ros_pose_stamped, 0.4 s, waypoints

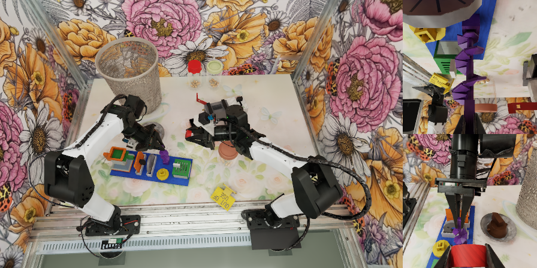R 261 2 228, 10 97 -22, 99 -10 0, 34. L 254 117 152, -11 -59 -80, 98 -19 0, 10. Camera -155 -19 937, 51 -2 -86, -4 -100 0
right_pose: {position: {x: 0.2613, y: 0.0023, z: 0.2275}, orientation: {x: -0.578, y: -0.523, z: -0.466, w: 0.418}}
right_gripper: {position: 0.0336}
left_pose: {position: {x: 0.2537, y: 0.1167, z: 0.1520}, orientation: {x: 0.733, y: 0.603, z: -0.243, w: 0.202}}
left_gripper: {position: 0.0100}

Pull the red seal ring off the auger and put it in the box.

right_pose: {position: {x: 0.2614, y: 0.0023, z: 0.2275}, orientation: {x: -0.578, y: -0.523, z: -0.466, w: 0.418}}
right_gripper: {position: 0.0000}
left_pose: {position: {x: 0.2537, y: 0.1167, z: 0.1521}, orientation: {x: 0.733, y: 0.604, z: -0.242, w: 0.201}}
left_gripper: {position: 0.0301}
